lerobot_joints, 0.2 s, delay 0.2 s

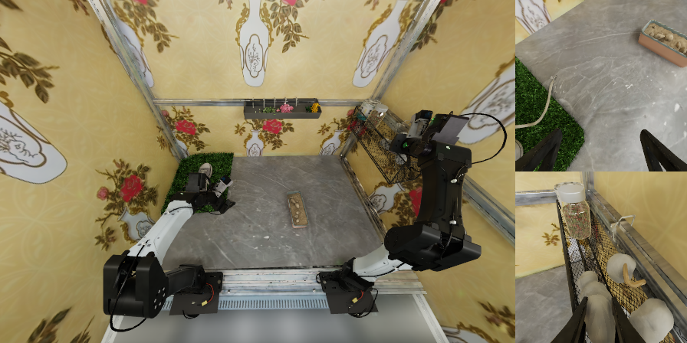R joints -29 96 113 -47 -6 -5, 426 -511 395, 82 -32 -48, -35 -94 3, 27. L joints -5 76 53 -34 30 35, 321 198 155, 45 -53 -72, -75 -66 2, 92. Camera -51 52 789, 64 0 -77, -1 -100 -1
{"right_j1.pos": -29.4, "right_j2.pos": 96.0, "right_j3.pos": 113.3, "right_j4.pos": -46.5, "right_j5.pos": -5.8, "right_j6.pos": -5.4, "right_grip.pos": 30, "left_j1.pos": -5.2, "left_j2.pos": 75.9, "left_j3.pos": 53.5, "left_j4.pos": -33.7, "left_j5.pos": 30.4, "left_j6.pos": 35.4, "left_grip.pos": 100}

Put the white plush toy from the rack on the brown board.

{"right_j1.pos": -24.9, "right_j2.pos": 88.3, "right_j3.pos": 101.3, "right_j4.pos": -30.6, "right_j5.pos": 8.0, "right_j6.pos": -24.3, "right_grip.pos": 24, "left_j1.pos": -5.2, "left_j2.pos": 75.9, "left_j3.pos": 53.5, "left_j4.pos": -33.7, "left_j5.pos": 30.4, "left_j6.pos": 35.4, "left_grip.pos": 100}
